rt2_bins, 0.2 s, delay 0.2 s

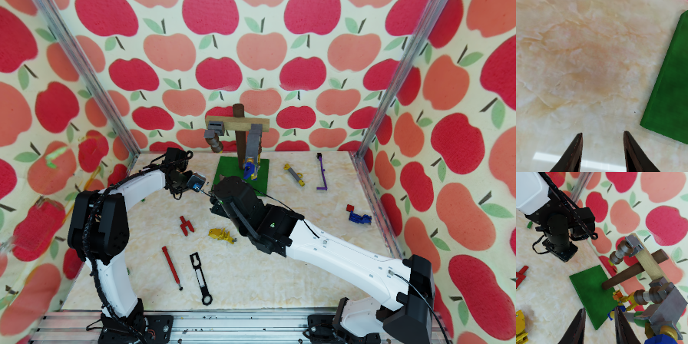R 297 48 330, 82 46 -33, 56 -56 61, 29. L 482 235 72, 47 -3 -88, 30 -93 19, 40. Camera -59 -56 798, 65 0 -76, 0 -100 0

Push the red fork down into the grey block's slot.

0 128 128 128 128 128 128 179 111 133 133 124 156 138 150
